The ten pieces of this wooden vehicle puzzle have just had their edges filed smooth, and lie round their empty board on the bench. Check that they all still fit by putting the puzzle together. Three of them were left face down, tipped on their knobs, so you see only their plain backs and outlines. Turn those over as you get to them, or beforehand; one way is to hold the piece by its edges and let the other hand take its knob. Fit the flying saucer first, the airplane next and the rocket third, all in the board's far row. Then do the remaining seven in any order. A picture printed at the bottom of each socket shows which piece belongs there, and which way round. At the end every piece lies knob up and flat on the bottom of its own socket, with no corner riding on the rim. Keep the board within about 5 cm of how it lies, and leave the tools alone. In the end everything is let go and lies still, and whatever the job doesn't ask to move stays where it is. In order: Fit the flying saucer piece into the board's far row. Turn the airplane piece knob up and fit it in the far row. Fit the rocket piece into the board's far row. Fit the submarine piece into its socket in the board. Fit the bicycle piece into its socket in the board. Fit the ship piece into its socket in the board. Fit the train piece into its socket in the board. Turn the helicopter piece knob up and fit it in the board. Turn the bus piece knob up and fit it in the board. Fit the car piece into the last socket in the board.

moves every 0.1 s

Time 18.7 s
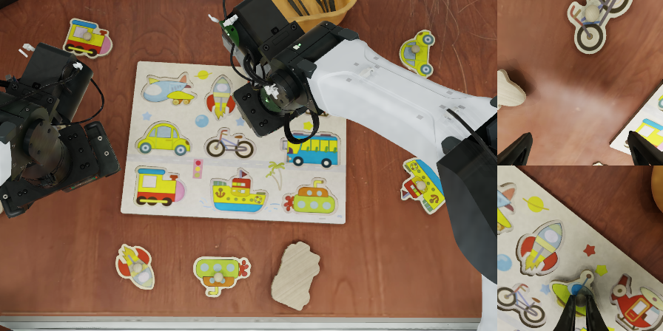C573 R511708340485597521583500556011 L447701312497600507591500542093

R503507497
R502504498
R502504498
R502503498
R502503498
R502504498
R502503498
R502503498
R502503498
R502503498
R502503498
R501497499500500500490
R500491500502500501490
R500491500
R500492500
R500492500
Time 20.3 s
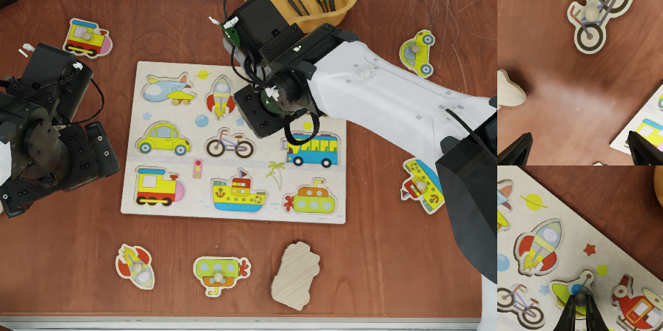C573 R511708340485597521583500556011 L447701312497600507591500542093

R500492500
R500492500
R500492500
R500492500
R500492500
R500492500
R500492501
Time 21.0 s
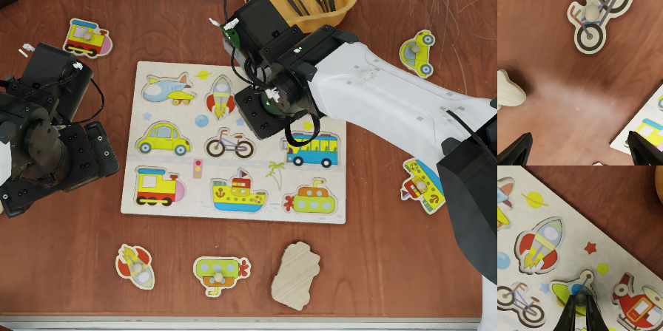C573 R511708339485597521583500556011 L447701312497600507591500542093

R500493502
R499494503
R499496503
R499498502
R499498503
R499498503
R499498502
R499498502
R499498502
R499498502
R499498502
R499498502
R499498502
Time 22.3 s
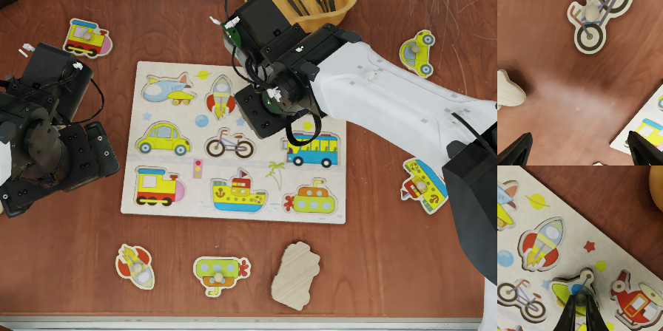C573 R511706339485596522583500556011 L447701312497600507591500542093

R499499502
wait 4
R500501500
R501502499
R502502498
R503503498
